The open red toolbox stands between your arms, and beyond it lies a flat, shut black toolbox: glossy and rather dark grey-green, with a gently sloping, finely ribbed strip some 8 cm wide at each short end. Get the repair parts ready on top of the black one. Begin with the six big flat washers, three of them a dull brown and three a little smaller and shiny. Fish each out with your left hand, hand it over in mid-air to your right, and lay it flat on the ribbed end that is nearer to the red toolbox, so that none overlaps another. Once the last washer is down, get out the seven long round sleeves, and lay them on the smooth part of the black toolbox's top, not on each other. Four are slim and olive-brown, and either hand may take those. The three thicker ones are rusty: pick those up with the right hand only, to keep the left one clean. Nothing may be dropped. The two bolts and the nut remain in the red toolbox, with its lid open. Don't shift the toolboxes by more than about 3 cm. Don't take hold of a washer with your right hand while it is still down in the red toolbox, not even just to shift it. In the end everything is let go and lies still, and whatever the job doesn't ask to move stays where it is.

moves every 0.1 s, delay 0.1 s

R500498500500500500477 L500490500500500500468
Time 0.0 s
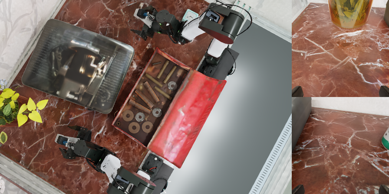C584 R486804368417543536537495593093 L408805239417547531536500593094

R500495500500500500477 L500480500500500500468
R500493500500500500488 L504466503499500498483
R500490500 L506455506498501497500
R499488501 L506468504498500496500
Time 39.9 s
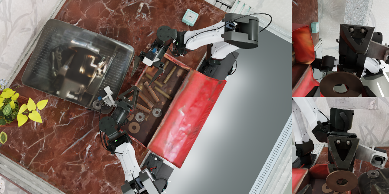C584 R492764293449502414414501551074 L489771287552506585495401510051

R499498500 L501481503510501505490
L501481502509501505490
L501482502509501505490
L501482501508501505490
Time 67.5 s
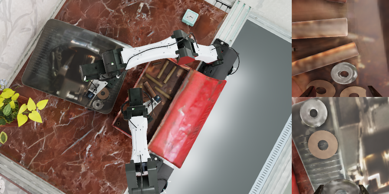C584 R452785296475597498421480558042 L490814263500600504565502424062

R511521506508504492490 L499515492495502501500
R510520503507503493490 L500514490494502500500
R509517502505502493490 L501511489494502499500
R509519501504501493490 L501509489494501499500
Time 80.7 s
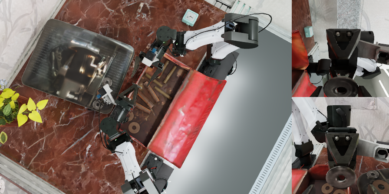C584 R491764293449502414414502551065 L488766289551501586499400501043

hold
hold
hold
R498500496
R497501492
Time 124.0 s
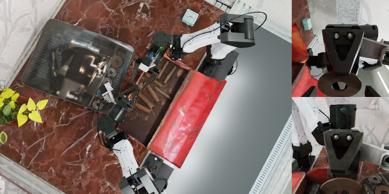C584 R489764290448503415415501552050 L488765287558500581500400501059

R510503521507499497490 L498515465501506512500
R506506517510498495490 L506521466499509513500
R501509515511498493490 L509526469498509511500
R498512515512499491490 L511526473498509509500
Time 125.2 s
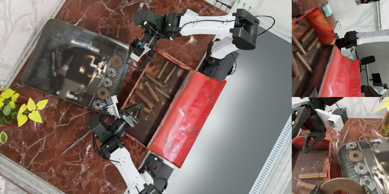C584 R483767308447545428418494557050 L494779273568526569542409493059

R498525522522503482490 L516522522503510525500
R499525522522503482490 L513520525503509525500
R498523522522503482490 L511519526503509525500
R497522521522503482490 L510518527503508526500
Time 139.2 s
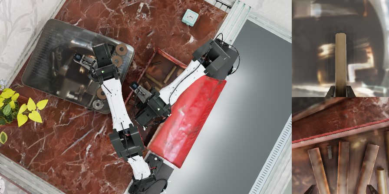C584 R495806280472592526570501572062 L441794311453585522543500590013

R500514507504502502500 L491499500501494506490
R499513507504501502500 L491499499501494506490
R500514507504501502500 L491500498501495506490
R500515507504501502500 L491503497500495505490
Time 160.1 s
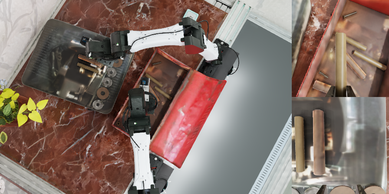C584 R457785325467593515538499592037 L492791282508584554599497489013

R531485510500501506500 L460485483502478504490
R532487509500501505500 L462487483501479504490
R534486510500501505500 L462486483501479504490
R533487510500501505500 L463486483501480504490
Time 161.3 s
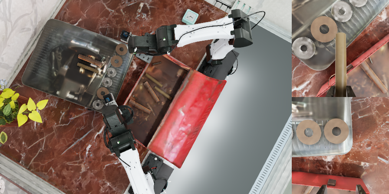C584 R492782324464592515540501592037 L464787266480585549591497542013

R511508466501506502500 L455480508502479506490
R506509464501506502500 L455482512502478506490
R504509478502507501500 L465483509502483506490
R501511478502507500500 L467482516503483506490
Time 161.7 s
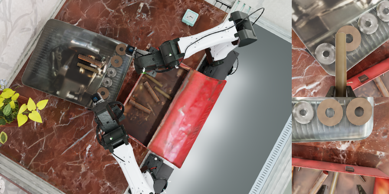C584 R495784311463592514540502592037 L455786268473586543583498556013

R497510475503507501500 L467481523503481507490
R495510465503505501500 L463481531503479507490
R495505474502505502500 L470483523503482507490
R495503476502506503500 L475483525504482507490
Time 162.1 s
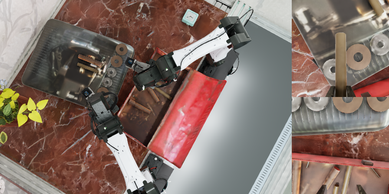C584 R494789301465592516542500591037 L448786275467587538574498567013

R494503473502506504500 L477483529503482507490
R493506464502505503500 L475483537503480507490
R496505474502504502500 L478486526502483507490
R496507477502505502500 L480488521501483507490
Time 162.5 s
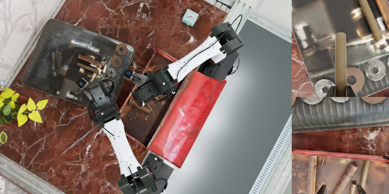C584 R492791289464592516544502590037 L444785286462586535565498576013

R496508476502505502500 L480489520501482507490
R494512466503504502500 L478489529501481507490
R497510475503503502500 L482490520501485506490
R498515480503504502500 L482495518500485506490
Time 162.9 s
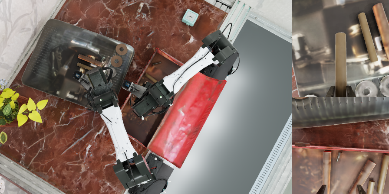C584 R491795279465592516545502589037 L441786294458585531556498583013

R498518484503504503500 L482498517500485506490
R495521480503503503500 L480500524500484507490
R496518482502502503500 L484499518500487507490
R495515489502502504500 L486501509499488507490
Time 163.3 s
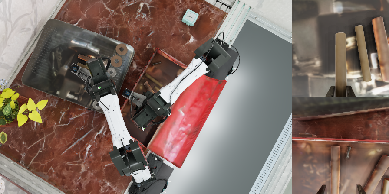C584 R491802273467592518547500588037 L439790301455586526547498588013

R495513495501503504500 L487501503499490507490
R495514498502502504500 L487502503500491507490
R498516500502501503500 L488502504500492507490
R500515501503501502500 L489499505501493508490
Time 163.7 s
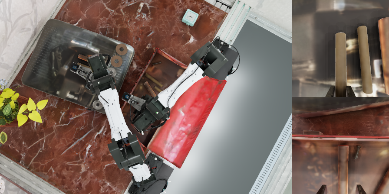C584 R489805271465592517549503587037 L438794301455586522542499591013

R502514503504501502500 L489498504501494508490
R501514503504500501500 L489498503501495508490
R502515504504500501500 L489500502500495508490
R503515505504500501500 L489504500500496507490
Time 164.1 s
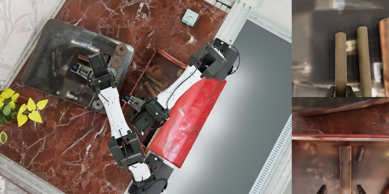C584 R489808271464592517549503587037 L438795302454586522541498591013

R503514505504500501500 L490504500499496507490
R503510505504500501500 L490501500499496507490
R502508504504500501500 L490498500499496507490
R502506504504500501500 L490498499499496507490
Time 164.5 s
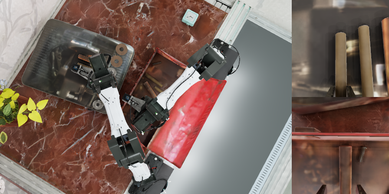C584 R489810271464592516549504587037 L438797303453585522540498592013

R503506505504500501500 L490498499499496506490
R503506505505500500500 L491498499499497506490
R504506505505500500500 L492497499499497506490
R504505505504500500500 L493497499499497505490
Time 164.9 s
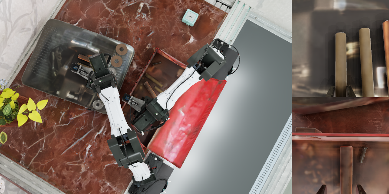C584 R489811271464591518549503587037 L437797303450584521539500592013

R503503504 L495497499499498503490
R501501504 L497496500
L499496501
L500496502
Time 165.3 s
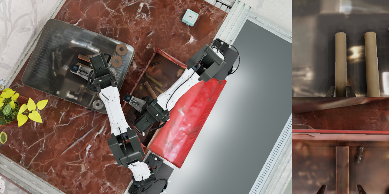C584 R489812272463591520549501587037 L435798302448583519537502593014

L500496502
L500497501
hold
L501501499
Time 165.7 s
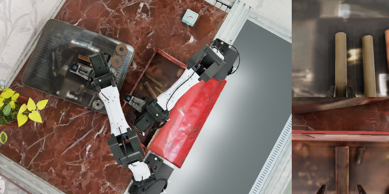C584 R489812272463591520549501587037 L435796303447583520537501593014

hold
hold
hold
hold
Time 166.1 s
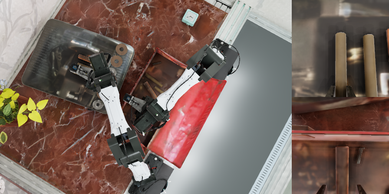C584 R489812272463591520549501587037 L435796302447583519537502593014

R501502500
R501504500
R501508500
R500511500
R498509498
R497510498
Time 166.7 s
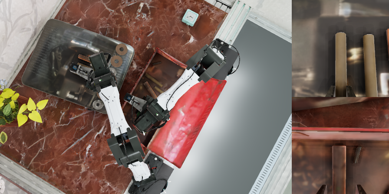C584 R490814273464591521549499587037 L435797302448583519537502593014

R497510497
R497511497
R498511497 L501503500
R497510497 L501506500
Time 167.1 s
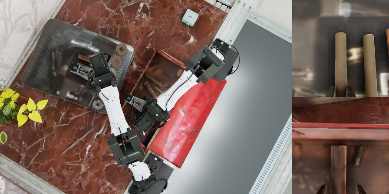C584 R490816273464591521549499587037 L435797302448583519537502593014

R498507498 L501507500
R497505498 L501506500
R498504498 L501506499
R498503497 L501506499
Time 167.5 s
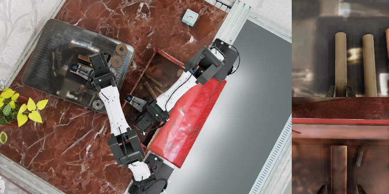C584 R490817273464591521549500587037 L435797303448583520537501593014

R498503497 L501506499
R498503498 L501506499
R498503498 L501506499
R499502498 L501504499
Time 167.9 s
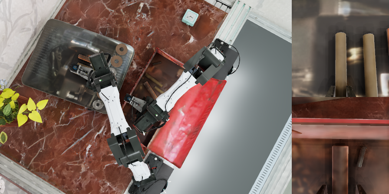C584 R490818272464591520549500587037 L435798302448583520537502593014

hold
hold
hold
hold
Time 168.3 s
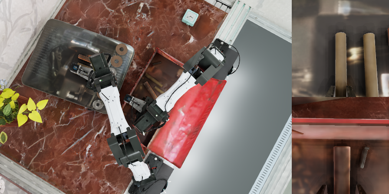C584 R490818272463591520549501587037 L435798303447583520537501593014

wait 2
R501500500500501500464 L501501499500501500514
R501500500500501500464 L501501499500500500509
R500500500500501500485 L501501499500500500507
R500500500500501500485
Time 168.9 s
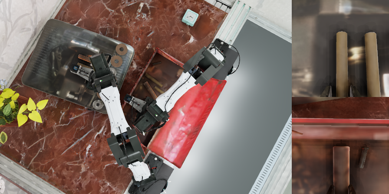C584 R490818272463591520549501587017 L435798302447583520537501593022

R500500500500501500485
hold
hold
hold
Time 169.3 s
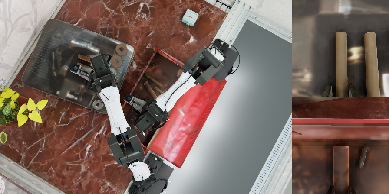C584 R490818272463591520550501587017 L435798302447582520537501593022

hold
hold
hold
R498494499 L500500500500501499510
R497489498 L500500500500501499510
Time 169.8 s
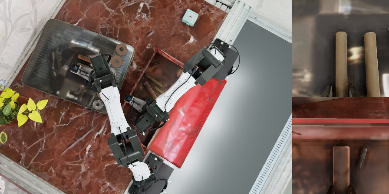C584 R490818272464591521550500587017 L435798302447583520537502593026

R497480497 L500500500500500499506
R499471497
R504460495 L500493500
R511452495 L500486500
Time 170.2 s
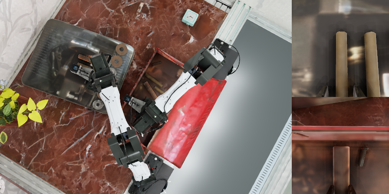C584 R489815272465591522550499586017 L435798302447583520537502593031

R510455495 L500485500
R514441499497499503490 L500473495
R517430504497499503490 L500461490500500501500
R516432517498498503490 L503457479501501502500
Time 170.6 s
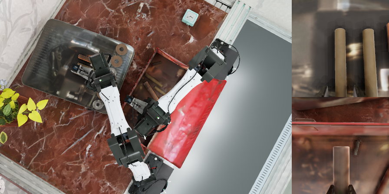C584 R493804271466591522550497587017 L437797301451585518538502592031

R513440528498498503490 L506455469502502502500
R512453539 L508460462502502502500
R509471532 L505474471
R507481536501497499490 L504485469
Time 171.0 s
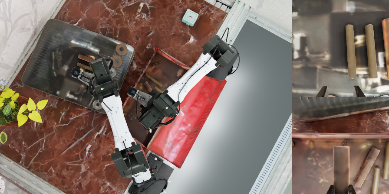C584 R496789279464591521551501586017 L441785293451584523541499591031

R506485538500495500490 L504492464498501501500
R506483544499495501490 L507492456
R501480532498496503490 L502484469
R498480528497495504490 L504483472502501503500
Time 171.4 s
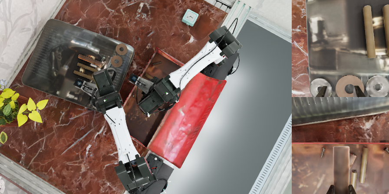C584 R497787292467592523551497586017 L444785282453586521543501590031

R499484530497494504490 L507487470501502502500
R501486539498494503490 L511492461499502501500
R500484530498495504490 L506490471
R498483527498493505490 L513492478500501501500
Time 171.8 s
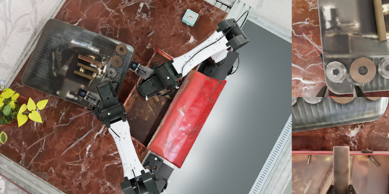C584 R498785304468592523551497586017 L449784272454586523545500589031

R499486529498492504490 L522497483499501501500
R500487538498493503490 L531502481498502500500
R498486529498494504490 L525498486
R494485526498493505490 L522498497500499501500
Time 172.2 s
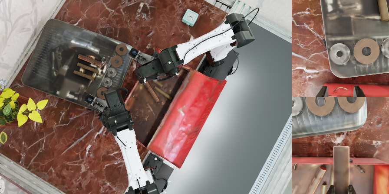C584 R499784316469592522550496587017 L457785268457587523550501587031

R490486527498492505490 L523501507500498502500
R488486536498493505490 L530505513500499502500
R490486527498493506490 L520504509499498502500
R482486520498492506490 L515503512499497503500
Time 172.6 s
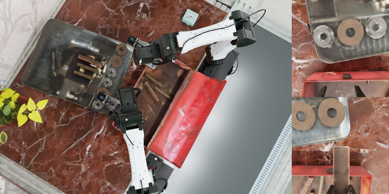C584 R497783327470593521549496587017 L469787272461589525554500584031

R474485518498491507490 L516502517500497503500
R465485524498492507490 L521502524500497503500
R468484519499493508490 L515499520501498503500
R462485511499492508490 L513498520501497504500
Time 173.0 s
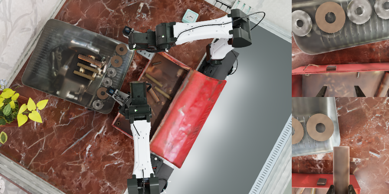C584 R491783335470593519547497588017 L477791277463590524556501583031

R457485507499492508490 L515498521501497504500
R448485508499493508490 L520500528501498504500
R459486507500495508490 L515499521501498503500
R460486504500495508490 L514500520501498503500
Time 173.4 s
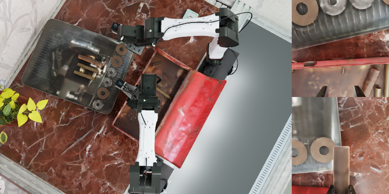C584 R480783338469594517543497590017 L485793284465590524557501582031

R458485502500495508490 L517500522501498503500
R449485502499495508490 L523502528501499503500
R450488503499496507490 L527507529501500503500
R453490502499496506490 L525509527500499503500
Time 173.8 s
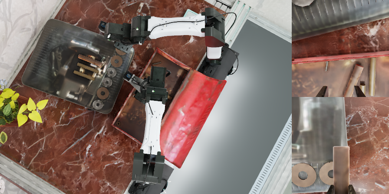C584 R467783339467593517541498591017 L493796292466591525559500581031

R456490502499496505490 L523510527501498503500
R457494502500496505490 L521515526501498503500
R459498502500496505490 L518519522501499503500
R464501502500497504490 L514521519501498503500
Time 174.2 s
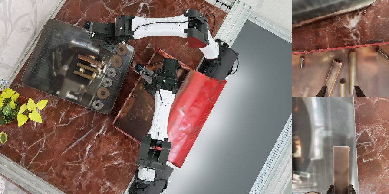C584 R454786339466593516540499592017 L502803299467592524560501580031

R473498502499497504490 L508513516502498503500
R481499501499497505490 L504510514503498503500
R487500501499497505490 L500509511504498503500
R488501501500497506490 L499510509503498503500
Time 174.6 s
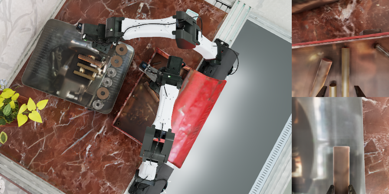C584 R448789340467593516539498592017 L505808301468592523560502580031

R487504501500498506490 L498512507502499503500
R489505501500498505490 L498513503501499504500
R489503501499498505490 L497512501500499504500
R490501501499498506490 L497511501500499504500
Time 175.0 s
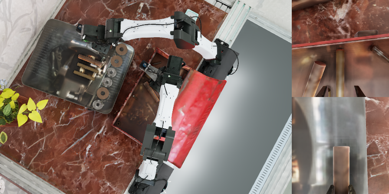C584 R447793340467593516539498592017 L506811303468591525560500580031

R491501501500498506490 L496511502500499504500
R491502500500498505490 L496512501500499504500
R491499500500498506490 L496511500500499504500
R491498500500498505490 L496508500500499504500
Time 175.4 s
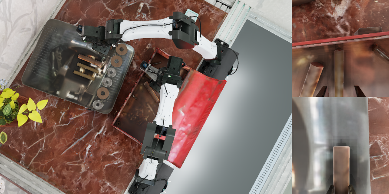C584 R447795340466593516539499592017 L506814303468591525560500580031

R492497500500498505490 L496505501500499504500
R493497500500498505490 L496503501500499504500
R493497500500498505490 L496503500500499504500
R494497500500498504490 L496503500500499504500
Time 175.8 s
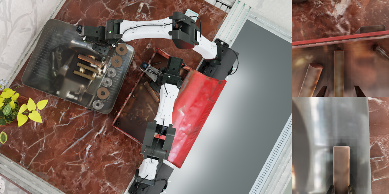C584 R446795340465592516539499592017 L506815303468591525560499580031

R494497500499498504490 L496503500500499504500
R495496500499498503490 L496502500500498504500
R496496500499498503490 L496501500500498503500
R497496500 L497499500
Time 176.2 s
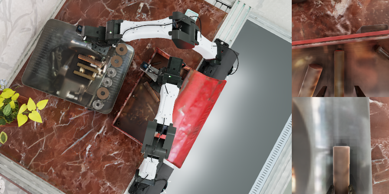C584 R446796340464592516538499593017 L506816303466591525560501580031

R499496500 L497498500
R499496500 L499498501
R499496500 L500498501
R499496500
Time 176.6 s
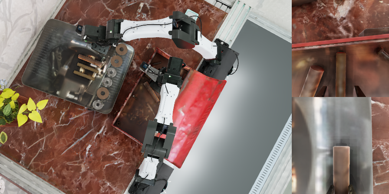C584 R445796340463592514537500593017 L505816303465590525559501581031

R499496500 L500498501
R499496500 L500498501
R499496500 L500498501
R499496500 L500498501
R499496500 L500498501
R499496500 L500498501
R499496500
R499496500
R501497500
R502498500
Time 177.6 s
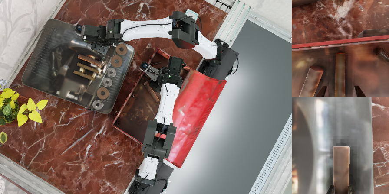C584 R445795340462591514537501593017 L505815304465590525559501581031

R502498500
R502498500
R502498500 L500504500
R502498500 L500507499500502500500
R502498500 L500510499
R502500500 L500513498
R502502500 L499514497
R502504500 L499516497499502500500
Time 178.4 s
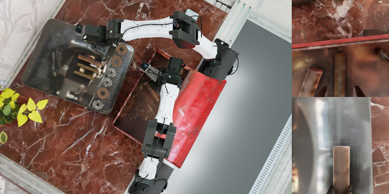C584 R445795340462591514537501593017 L505816304465590526560500580031

R502505500 L499516497
R501504500 L500514497
R499503500 L500511498
R498501500 L500511497
